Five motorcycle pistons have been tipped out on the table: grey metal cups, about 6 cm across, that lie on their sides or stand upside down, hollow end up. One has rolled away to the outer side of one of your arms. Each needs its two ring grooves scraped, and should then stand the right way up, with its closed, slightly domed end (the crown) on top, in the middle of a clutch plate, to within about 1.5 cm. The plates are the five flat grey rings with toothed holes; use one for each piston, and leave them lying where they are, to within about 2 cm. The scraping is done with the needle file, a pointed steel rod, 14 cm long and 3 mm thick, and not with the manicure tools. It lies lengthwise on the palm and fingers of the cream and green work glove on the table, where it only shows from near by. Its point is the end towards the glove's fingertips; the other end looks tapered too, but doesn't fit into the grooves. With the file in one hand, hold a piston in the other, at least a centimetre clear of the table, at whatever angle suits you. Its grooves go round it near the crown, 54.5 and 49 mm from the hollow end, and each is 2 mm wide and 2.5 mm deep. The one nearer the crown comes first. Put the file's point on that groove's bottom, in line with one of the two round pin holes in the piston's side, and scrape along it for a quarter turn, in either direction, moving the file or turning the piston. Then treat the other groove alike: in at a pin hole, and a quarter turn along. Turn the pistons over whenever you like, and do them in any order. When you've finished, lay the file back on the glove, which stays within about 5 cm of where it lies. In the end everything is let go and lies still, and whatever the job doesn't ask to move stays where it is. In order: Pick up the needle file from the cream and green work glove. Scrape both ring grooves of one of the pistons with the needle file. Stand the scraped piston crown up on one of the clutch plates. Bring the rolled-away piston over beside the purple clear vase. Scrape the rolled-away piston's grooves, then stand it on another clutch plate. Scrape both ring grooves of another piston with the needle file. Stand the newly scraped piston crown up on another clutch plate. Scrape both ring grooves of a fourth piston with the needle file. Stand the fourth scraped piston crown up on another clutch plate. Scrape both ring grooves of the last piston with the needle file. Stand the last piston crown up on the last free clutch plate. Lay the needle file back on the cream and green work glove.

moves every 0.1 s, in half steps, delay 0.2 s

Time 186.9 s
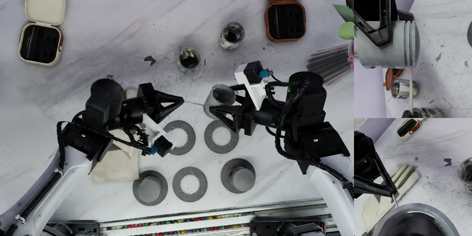C587 R520674272415544529551552569058 L501678271590536526480584450002

R502508500497528484490 L501504482499484510499
R502506498495528484490 L503506482499482510499
R502504498495528484490 L503504482501482510499
R502504498495528484490 L503504482501482510499
R502502496497528486490 L503502482501484510499
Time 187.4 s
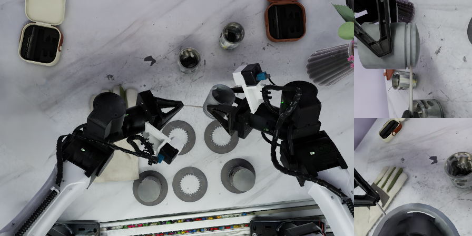C587 R520674272424552539564548559058 L500677269584541535480584450002

R502500496497526486490 L501502486501482510499
R502498496497526486490 L501502486503482510499
R502500496495526486490 L503504484503482510499
R502496496497526486490 L501502488503480510499
R500490498499526486490 L498500494503478510499
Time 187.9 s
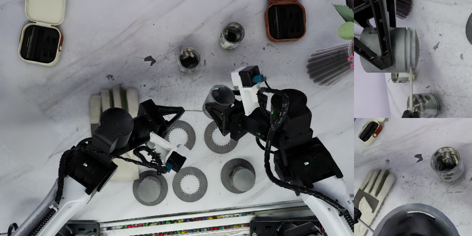C587 R520676272436560547576544548058 L501676265579546542479583449002

R502484498499528488490 L496496498505476510499
R502482500499528488490 L496494500507476509499
R502482500499528488490 L496494498507476509499
R502482500501528488490 L496494498507476509499
R504484498501528488490 L494496500505474510499
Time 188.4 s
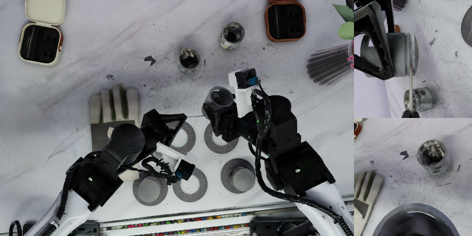C587 R520677272448567553586538535058 L502675261572549549478583449002

R504486498499526488490 L494498502505474510499
R506486500499528486490 L494498504507472511499
R504482504501526488490 L493496508507474509499
R500484506503522490490 L493496508505476508499
R498486506502518494490 L493498510503480508499
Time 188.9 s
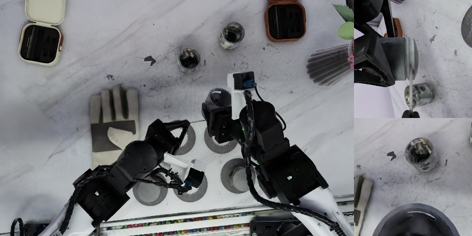C587 R520676271461573557592532522058 L504674258565551556478583449002

R494484506504514496490 L495496510504484506499
R494482506506510498490 L497496510504486504499
R494482506506506498490 L497496510504490502499
R498484504506504498490 L495498512504490502499
R500486504504504496490 L493498515504490502499
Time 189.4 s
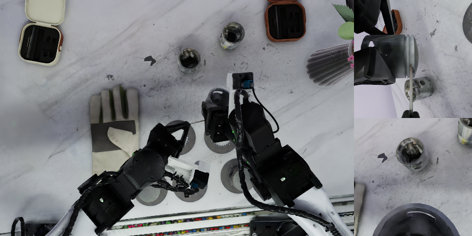C587 R521677271468575558594529515058 L504674258560553560478583449002

R504488504504506496490 L491498515504488504499
R506490504504506494490 L489500517504488504499
R504490504506506494490 L491500515504488504499
R504490504506504496490 L491498515504490504499
R502490504506504496490 L493498514504490502499
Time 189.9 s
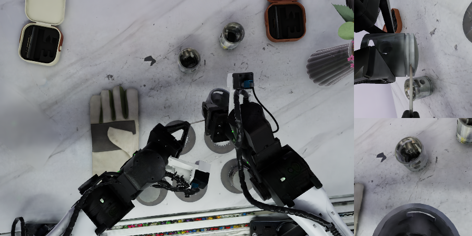C587 R521677271468575558595529515058 L503674258560553560478583449002

R502490504506504496490 L493498514504490502499
R502490504506504496490 L493498514504490502499
R502490504506504496490 L493498514504490502499
R502490504504504496490 L495498512502492502499
R502490504 L499498508
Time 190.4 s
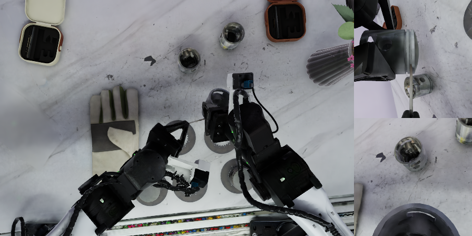C587 R521677271469575558595528515058 L503674259558553562479583449002

R504492504 L504496506
R504496502 L504500502
L504504500
L504504498
L504502498
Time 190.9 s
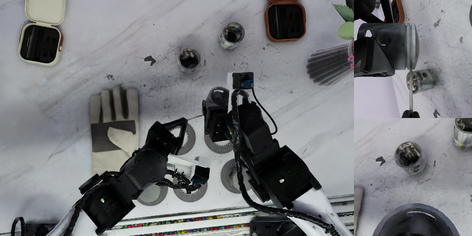C587 R521675272470574560595527514058 L502673260556553564480583449002

hold
hold
hold
R494498500502496502490 L490494495502504498499
R490496499502494504490 L481490491502508496499
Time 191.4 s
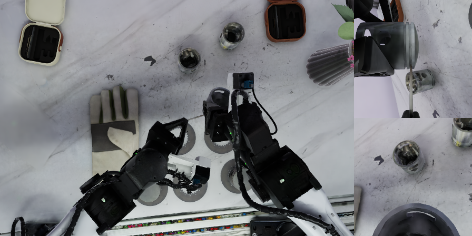C587 R521675271471575560596526514058 L502674260556553564480583449002

R480490498505480512490 L481488491501518492499
R472486498509466519490 L483486491501528486499
R470484494514448527490 L484494505499538482499
R475486488516438533490 L489500511500546478499
R479488482517430535490 L495508518500550476499
R480490476519426538490 L500516520500552474499
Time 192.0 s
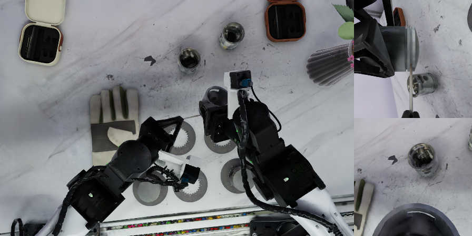C587 R519674272455569557589534529058 L499672262567550556481584449002

R480488474521424540490 L507526519496552476499
R482488473521426540490 L511522519496552476499
R482492477519430538490 L516510521500548476499
R486502477513434535490 L520498526502544474499
R490510477510444531490 L521496520504538478499
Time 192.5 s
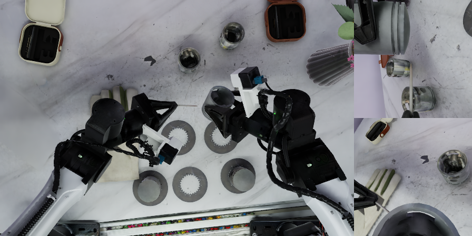C587 R519672271426553541566546560058 L497680271583543535480582446002

R494506479508452527490 L517498517501532482499
R493494485508464523490 L514498507501524488499
R495490492507474519490 L510496499503516490499
R497490490503482514490 L505494490502510494499
R499494488501486512490 L501494486502508496499
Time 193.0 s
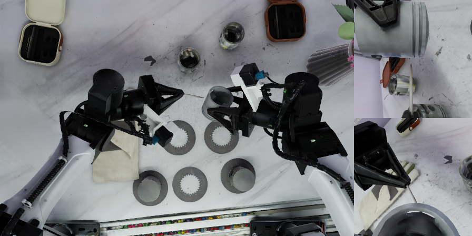C587 R519675271413543525546550573058 L501681277591535522480583448002

R499498488499488510490 L499498488500506498499
R499500488497490510490 L499498490500506498499
R499500490497492508490 L497500490
R501500488497492508490 L497498490
R499500490497492508490 L497498490
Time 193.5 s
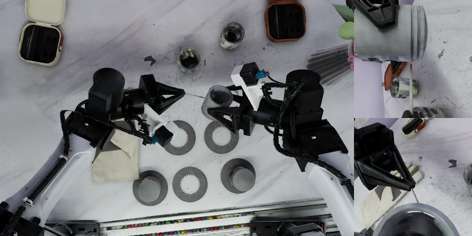C587 R519674271412542524544550575058 L502681277591535522481584449002

R499500490498494506490 L497500490
R499502492498496504490 L499500492
R498502494 L498502494
R500504496 L496502496
R500504498 L496502498
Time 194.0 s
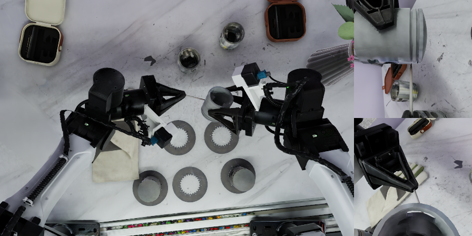C587 R519673270410539520539552576058 L502680275592533520480584450002

R502506498 L496504498
R502506498 L496502498
R502504498 L496502498
hold
hold
